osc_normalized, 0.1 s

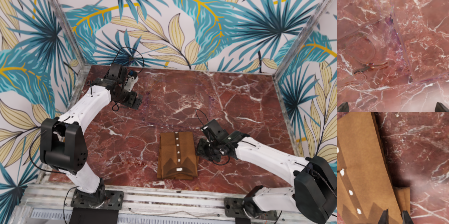R 197 -105 63, 17 32 -93, -20 -92 -35, 16. L 401 217 152, 45 -17 -88, -35 -94 1, 94. Camera -126 31 884, 54 1 -84, 5 -100 2

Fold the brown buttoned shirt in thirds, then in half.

[-0.009, 0.087, 0.011, -0.075, 0.021, 0.012, 0.87, 0.000, 0.000, 0.000, 0.000, 0.000, 0.000, -1.00]
